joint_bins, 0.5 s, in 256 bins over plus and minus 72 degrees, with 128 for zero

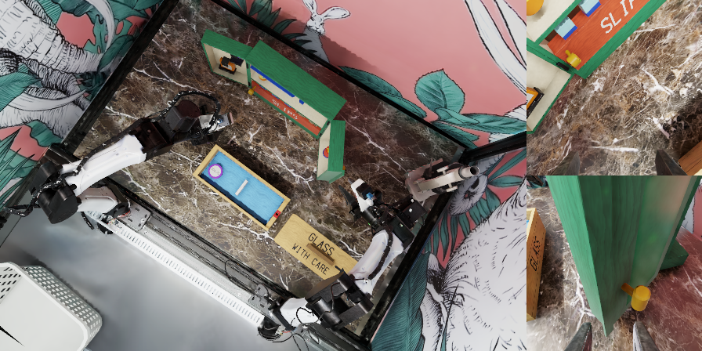R joints -16 113 84 -53 -69 -82, 415 -262 155, 31 87 -38, 94 -33 0, 29. L joints -20 83 57 -19 2 30, 377 159 151, 63 -28 -73, -66 -69 -30, 56. Camera 203 -116 1229, 10 7 -99, 53 -85 0

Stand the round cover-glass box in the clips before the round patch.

128 128 128 128 128 128 83 108 147 152 80 127 151 156
